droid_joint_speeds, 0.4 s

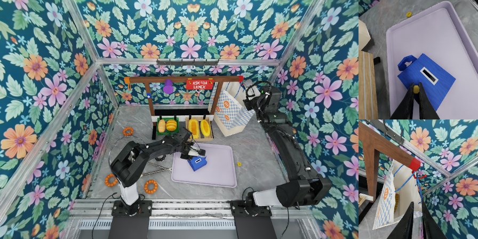R joints 4 81 87 -23 9 -31, 451 -298 399, 95 -9 -29, 9 -83 55, 18. L joints -42 101 64 -19 28 62, 262 -32 84, 3 -64 -76, -91 29 -28, 11. Camera -127 72 901, 63 -1 -78, 0 -100 1

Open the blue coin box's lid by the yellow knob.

[0.00, 0.00, 0.00, 0.00, 0.00, 0.00, 0.81, -0.26, -0.13, -0.02, -0.04, -0.54, 0.03, 0.94]
